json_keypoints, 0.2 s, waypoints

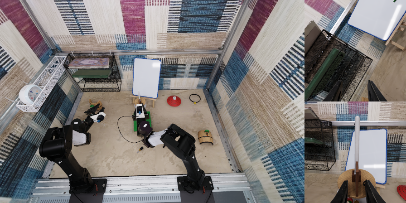R 410 10 216, 98 9 19, 9 -100 2, 24. L 432 278 180, 87 -47 12, -14 -49 -86, 41. Camera -107 -65 902, 62 -1 -78, -2 -100 -1
{"right": {"points": [293.0, -0.7, 194.0, 408.5, 31.7, 216.1, 412.3, -12.4, 216.8]}, "left": {"points": [327.0, 334.7, 165.3, 427.6, 263.5, 153.8, 436.2, 293.2, 206.2]}}

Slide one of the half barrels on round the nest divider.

{"right": {"points": [266.8, -6.1, 204.8, 382.9, 23.7, 228.1, 385.8, -20.6, 227.6]}, "left": {"points": [329.3, 360.8, 147.2, 430.4, 290.5, 133.6, 445.5, 330.5, 177.7]}}
